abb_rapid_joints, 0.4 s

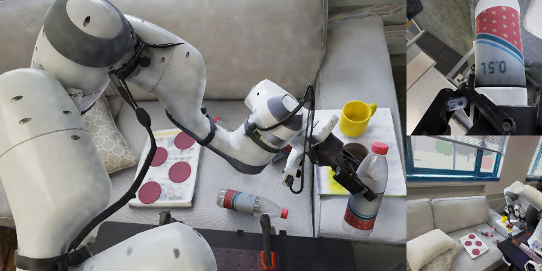R joints 32 66 -49 -130 -19 152 88, 314 -349 297, -47 -72 -51, 78 -6 -62, 66. Camera 0 -212 1069, 48 30 -82, 15 -95 -26
MoveAbsJ [32.1,65.6,-48.8,-130.4,-19.1,151.9,88.5], vmax, fine, tool0;
g_MoveTo 66.3;

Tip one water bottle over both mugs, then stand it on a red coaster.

MoveAbsJ [21.8,72.2,-39.9,-115.1,-38.1,141.3,58.3], vmax, fine, tool0;
g_MoveTo 26.5;
